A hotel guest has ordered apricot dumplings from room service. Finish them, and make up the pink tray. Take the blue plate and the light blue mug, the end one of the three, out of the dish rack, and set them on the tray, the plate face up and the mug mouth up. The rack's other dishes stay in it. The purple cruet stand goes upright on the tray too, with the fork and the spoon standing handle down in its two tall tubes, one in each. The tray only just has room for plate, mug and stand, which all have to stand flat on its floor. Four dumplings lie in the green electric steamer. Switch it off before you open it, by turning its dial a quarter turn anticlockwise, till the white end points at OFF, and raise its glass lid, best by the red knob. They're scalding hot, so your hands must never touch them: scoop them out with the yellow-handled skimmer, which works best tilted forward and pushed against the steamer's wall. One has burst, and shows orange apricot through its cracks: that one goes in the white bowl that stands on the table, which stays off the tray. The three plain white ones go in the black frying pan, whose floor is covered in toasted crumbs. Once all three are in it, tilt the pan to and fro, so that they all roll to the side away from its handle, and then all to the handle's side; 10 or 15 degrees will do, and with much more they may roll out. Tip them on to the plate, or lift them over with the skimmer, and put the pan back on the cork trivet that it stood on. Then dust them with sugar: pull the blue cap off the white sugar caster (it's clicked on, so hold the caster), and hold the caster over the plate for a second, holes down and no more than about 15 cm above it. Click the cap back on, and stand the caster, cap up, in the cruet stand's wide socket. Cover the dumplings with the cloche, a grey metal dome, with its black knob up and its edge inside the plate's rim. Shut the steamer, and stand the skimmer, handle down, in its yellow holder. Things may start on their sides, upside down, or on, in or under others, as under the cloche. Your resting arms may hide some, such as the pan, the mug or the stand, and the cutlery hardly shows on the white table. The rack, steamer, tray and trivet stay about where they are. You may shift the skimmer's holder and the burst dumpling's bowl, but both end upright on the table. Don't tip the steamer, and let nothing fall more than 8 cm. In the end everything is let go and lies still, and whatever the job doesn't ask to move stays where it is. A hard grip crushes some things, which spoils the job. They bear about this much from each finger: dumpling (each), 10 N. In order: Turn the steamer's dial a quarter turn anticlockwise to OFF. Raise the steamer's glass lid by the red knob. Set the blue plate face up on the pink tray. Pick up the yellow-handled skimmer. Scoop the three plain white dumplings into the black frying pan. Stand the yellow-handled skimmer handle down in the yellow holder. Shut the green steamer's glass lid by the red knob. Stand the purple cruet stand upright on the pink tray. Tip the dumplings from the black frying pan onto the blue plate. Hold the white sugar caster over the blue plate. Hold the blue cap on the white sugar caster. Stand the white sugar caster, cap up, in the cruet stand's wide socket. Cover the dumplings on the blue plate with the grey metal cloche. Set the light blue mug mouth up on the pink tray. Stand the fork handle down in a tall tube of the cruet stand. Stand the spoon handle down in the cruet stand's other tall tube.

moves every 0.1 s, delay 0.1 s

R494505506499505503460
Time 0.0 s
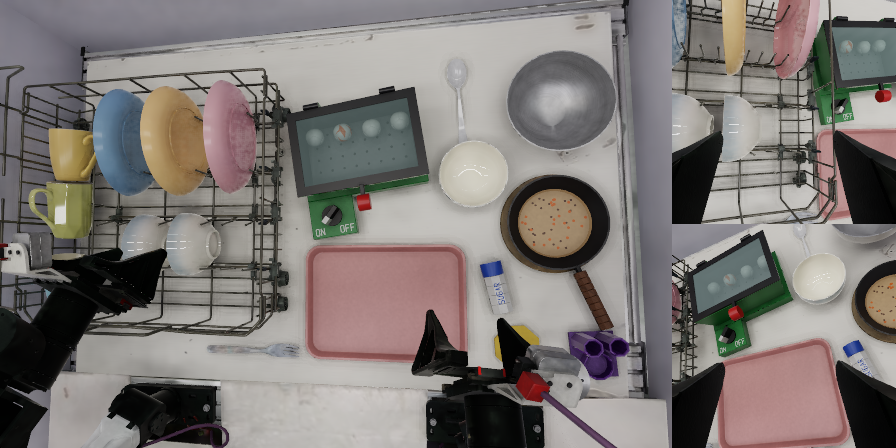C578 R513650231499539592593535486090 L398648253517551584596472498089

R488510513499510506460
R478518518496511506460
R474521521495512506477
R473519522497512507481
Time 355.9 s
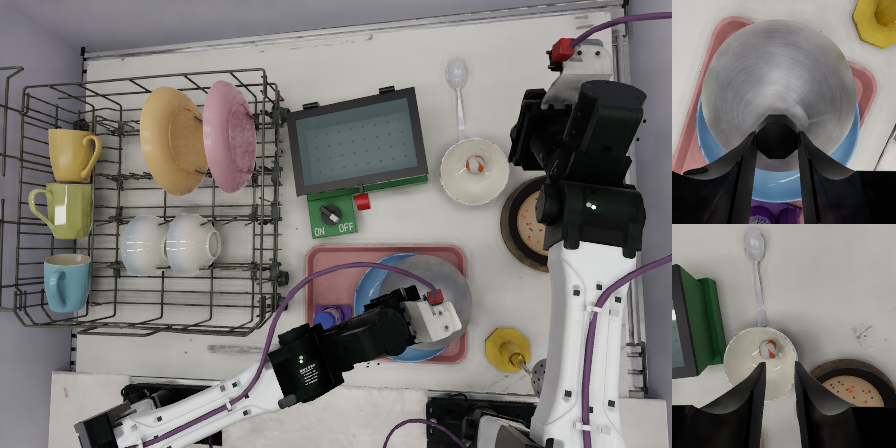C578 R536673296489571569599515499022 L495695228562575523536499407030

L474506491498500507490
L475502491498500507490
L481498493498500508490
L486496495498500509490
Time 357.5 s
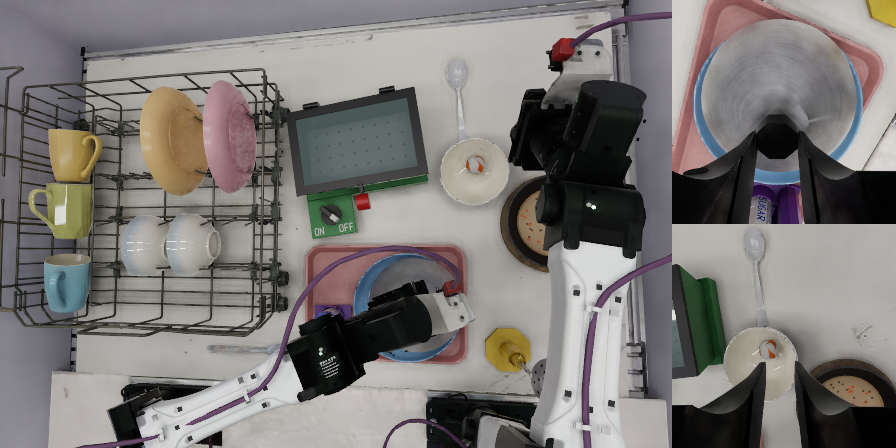C578 R536673296489571569599515499022 L494697228549586518537498407030

L492505498500500504490
L493504499500500504490
L493504499500500503490
L494504499500500503490
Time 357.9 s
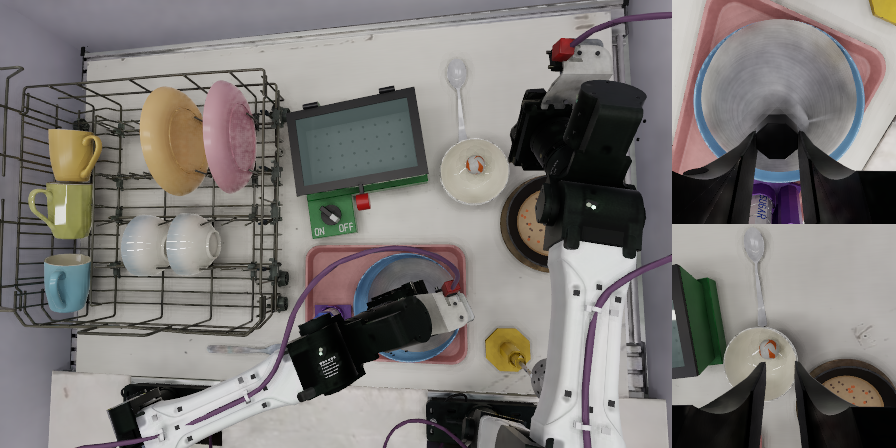C578 R536673296489571569599515499022 L493697228547587518537499407030

L497503499
hold
hold
L502501499
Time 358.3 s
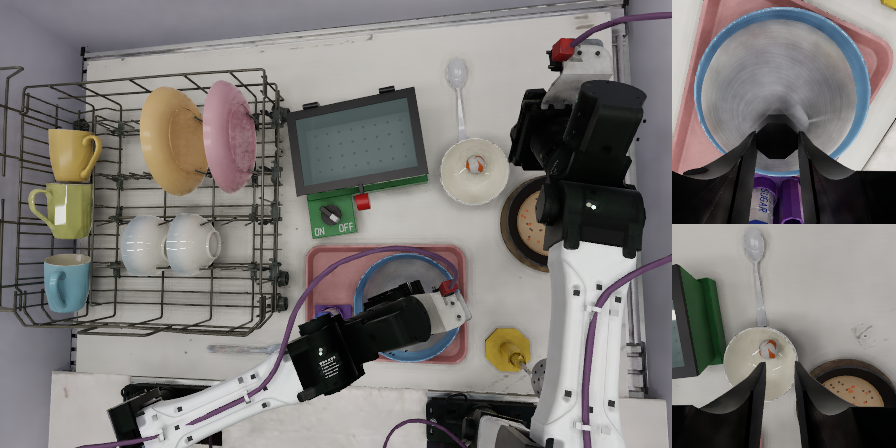C578 R536673296489571569599515499022 L492698228545587518538500407030

L502501499
hold
L502501499
L502500500
L503499500
L503499500
L502499500
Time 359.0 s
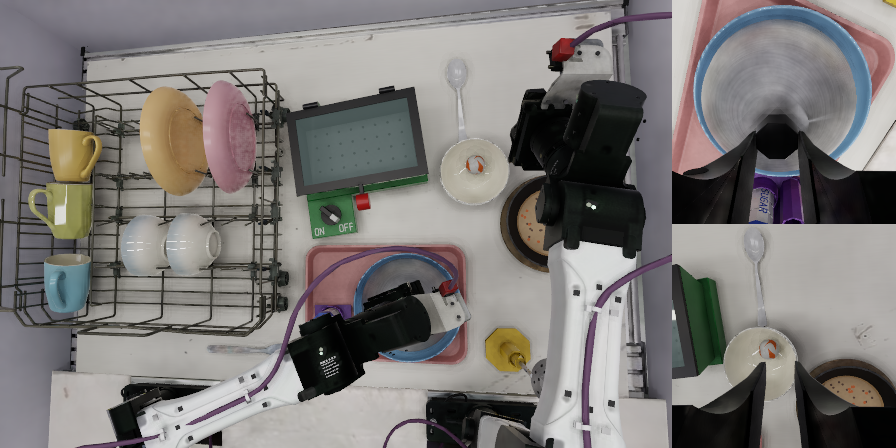C578 R536673296489571569599515499022 L492698228545587518537500407030

hold
hold
hold
hold
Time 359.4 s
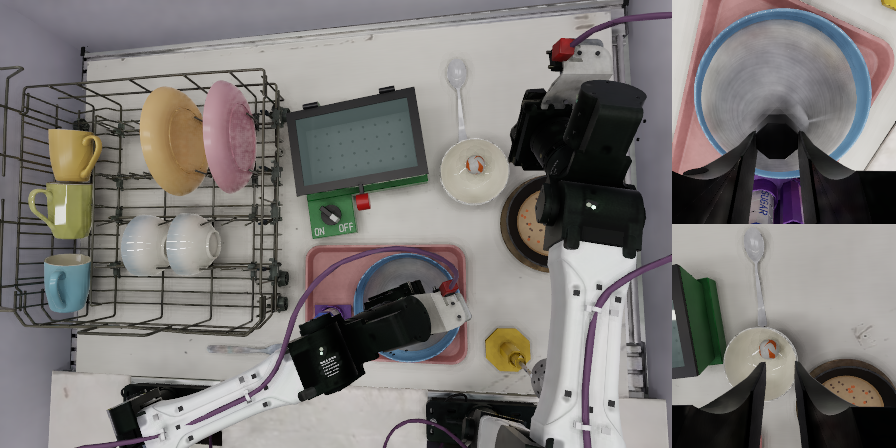C578 R536673296489571569599515499022 L492698228546587518537500407030

L499500499
L499501498500500501490
L499503496
L500503495
L499506495500500502490
L498507496
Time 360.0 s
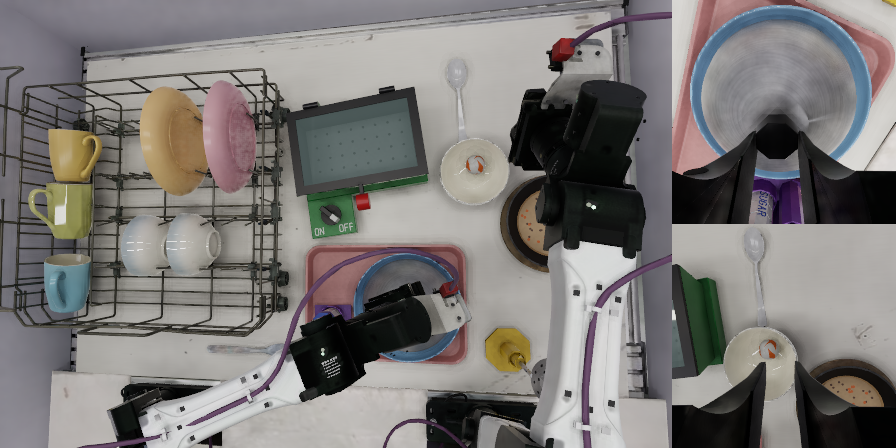C578 R536673296489571569599515499022 L492700227545588517537500407030

L499504498
L498504499
hold
L498502499
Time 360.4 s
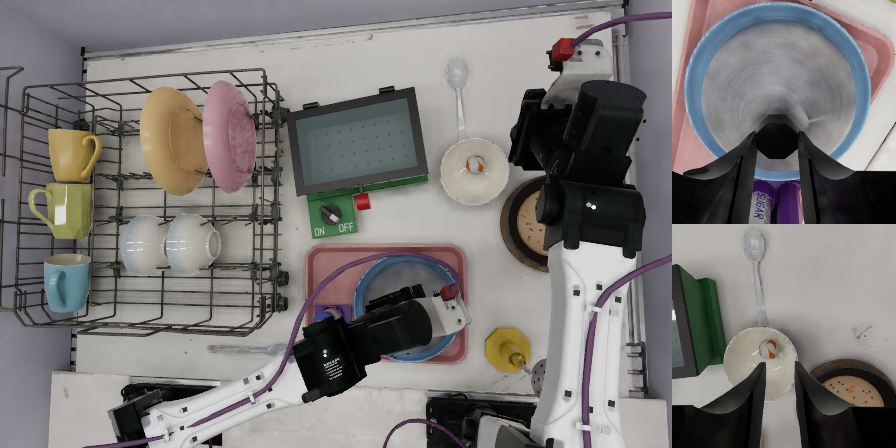C578 R536673296489571569599515499022 L492700227545588518536500407030

L498501499500499501519
L498501499500499501519
L498501499500499501518
L497502499
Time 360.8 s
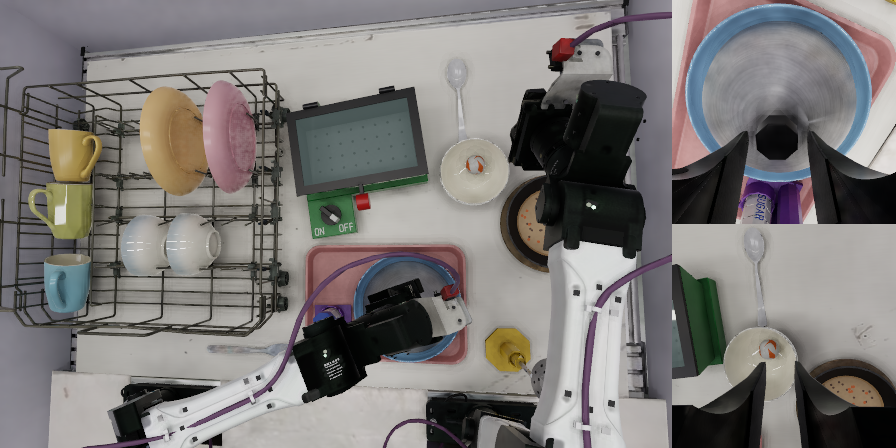C578 R536673296489571569599515499022 L492700227545587518536500407047

L497502499
L497501499
L498500499
L492494497499500502500
